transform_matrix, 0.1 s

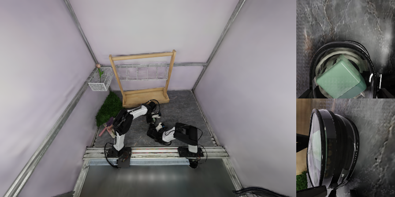R 239 28 17, 82 27 -51, -41 -33 -85, 15. L 295 27 43, 3 -21 -98, -100 -7 -1, 71. Camera -103 50 884, 63 1 -78, -1 -100 -1
right matrix: 0.394 -0.414 0.820 0.239 -0.905 -0.333 0.266 0.028 0.163 -0.847 -0.506 0.017; gripper: 0.015
left matrix: 0.066 -0.997 0.028 0.295 -0.975 -0.070 -0.210 0.027 0.211 -0.013 -0.977 0.043; gripper: 0.071

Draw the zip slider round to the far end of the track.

right matrix: 0.385 -0.412 0.826 0.243 -0.904 -0.350 0.246 0.008 0.188 -0.841 -0.507 0.018
left matrix: 0.065 -0.997 0.028 0.292 -0.977 -0.070 -0.202 0.027 0.203 -0.014 -0.979 0.033; gripper: 0.064
